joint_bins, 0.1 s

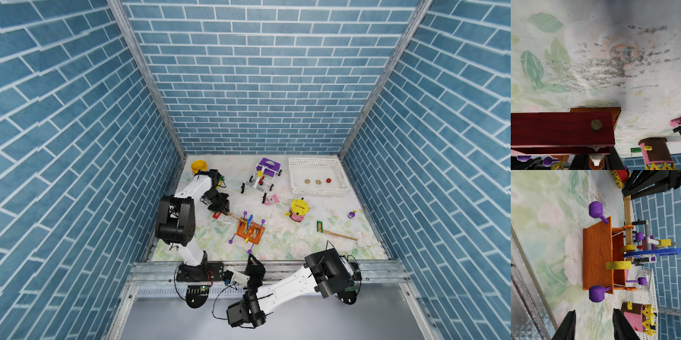R joints 108 123 84 -64 63 34, 30 83 85, 87 18 -46, 49 -26 83, 36. L joints -7 96 68 -69 23 -68, 247 208 87, -18 -37 -91, 89 -45 1, 15. Camera -138 74 864, 65 -1 -76, -1 -100 1

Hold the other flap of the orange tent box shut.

126 127 126 134 128 124 99 128 128 128 128 128 128 0
